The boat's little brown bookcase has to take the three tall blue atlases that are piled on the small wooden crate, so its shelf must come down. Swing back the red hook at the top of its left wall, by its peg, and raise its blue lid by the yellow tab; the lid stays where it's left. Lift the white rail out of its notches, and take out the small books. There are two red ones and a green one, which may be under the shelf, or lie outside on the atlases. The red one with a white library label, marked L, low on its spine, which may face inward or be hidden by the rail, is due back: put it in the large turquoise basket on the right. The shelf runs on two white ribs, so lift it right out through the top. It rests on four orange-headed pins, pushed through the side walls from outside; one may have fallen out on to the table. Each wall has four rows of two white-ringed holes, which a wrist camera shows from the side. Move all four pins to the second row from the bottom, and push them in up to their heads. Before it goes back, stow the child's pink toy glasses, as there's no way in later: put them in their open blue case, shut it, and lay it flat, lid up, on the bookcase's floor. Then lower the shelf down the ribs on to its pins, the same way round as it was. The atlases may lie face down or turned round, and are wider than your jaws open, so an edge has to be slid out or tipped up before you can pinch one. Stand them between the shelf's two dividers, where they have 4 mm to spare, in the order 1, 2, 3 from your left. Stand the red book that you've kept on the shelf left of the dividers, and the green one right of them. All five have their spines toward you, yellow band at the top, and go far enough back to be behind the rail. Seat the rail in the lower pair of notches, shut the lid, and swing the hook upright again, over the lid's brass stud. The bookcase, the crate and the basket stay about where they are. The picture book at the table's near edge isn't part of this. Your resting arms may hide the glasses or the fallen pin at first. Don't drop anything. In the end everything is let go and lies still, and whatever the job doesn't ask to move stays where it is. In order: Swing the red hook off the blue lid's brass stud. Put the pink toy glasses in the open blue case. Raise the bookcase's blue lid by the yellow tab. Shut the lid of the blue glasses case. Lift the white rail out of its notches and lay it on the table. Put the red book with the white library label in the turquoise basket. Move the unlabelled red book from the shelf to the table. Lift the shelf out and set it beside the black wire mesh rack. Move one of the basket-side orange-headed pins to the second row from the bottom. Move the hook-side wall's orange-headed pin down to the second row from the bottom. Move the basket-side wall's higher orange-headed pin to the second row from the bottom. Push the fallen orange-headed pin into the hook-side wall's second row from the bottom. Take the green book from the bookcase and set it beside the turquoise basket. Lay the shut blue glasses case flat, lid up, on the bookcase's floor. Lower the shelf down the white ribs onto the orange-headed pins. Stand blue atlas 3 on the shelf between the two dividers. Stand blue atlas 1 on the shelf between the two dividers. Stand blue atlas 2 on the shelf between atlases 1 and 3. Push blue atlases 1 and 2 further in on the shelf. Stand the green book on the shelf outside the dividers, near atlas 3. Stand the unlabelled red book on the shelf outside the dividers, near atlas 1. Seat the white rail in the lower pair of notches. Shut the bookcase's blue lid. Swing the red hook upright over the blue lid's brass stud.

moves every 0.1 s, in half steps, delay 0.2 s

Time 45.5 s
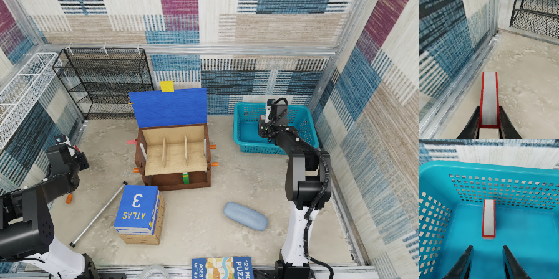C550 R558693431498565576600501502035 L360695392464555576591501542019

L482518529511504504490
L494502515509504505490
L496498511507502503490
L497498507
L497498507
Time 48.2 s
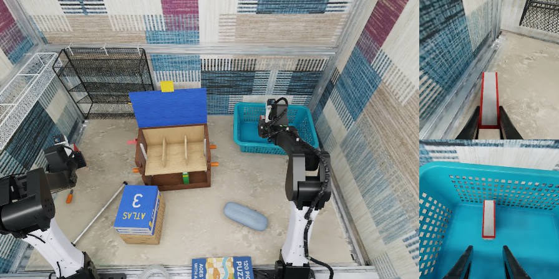C550 R558693431498565576600501502035 L355700397465551579592501540035

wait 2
L510488474496500499500
L520478448491498495500
L557460426485500492500
L590440418480502491500
L619414434481504493500
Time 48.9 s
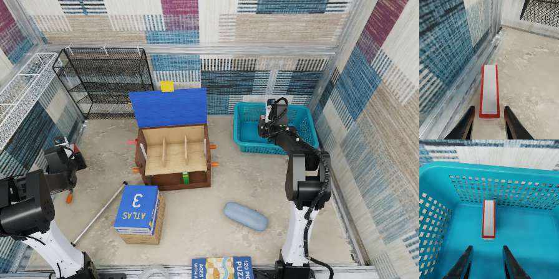C550 R558693431498565576600501502035 L358700392466556576592501540035

L637410445478506491500
L638420441476504490500
L628420439476502492500
L625424433477502494500
L624426429477502494500
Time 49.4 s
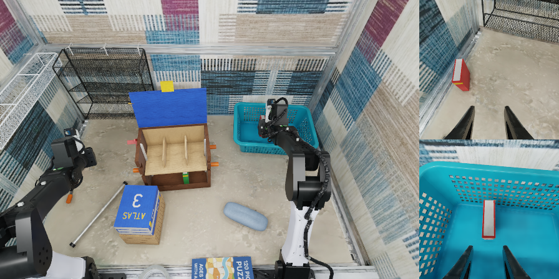C550 R558693431498565576600501502035 L384678385476561576595501530035

L620426430477502496500
L616426428479500497500
L617436434480500499500
L620448440478502504500
L628464455480502503500
